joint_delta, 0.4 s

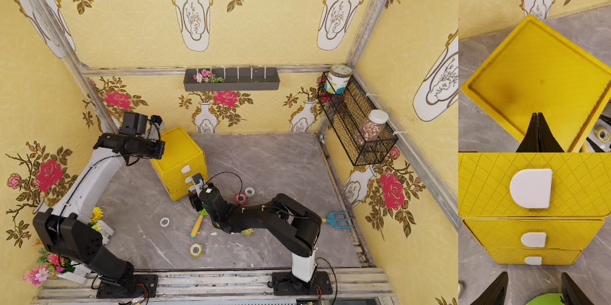R joints 56 105 51 33 19 8, 325 77 122, 76 55 -35, 58 -81 -1, 58. L joints -13 93 97 -55 3 3, 413 203 269, 60 -19 -78, -30 -96 0, 0. Camera -131 -62 885, 65 0 -76, -1 -100 -2

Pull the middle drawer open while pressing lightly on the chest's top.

R504502516515515491499
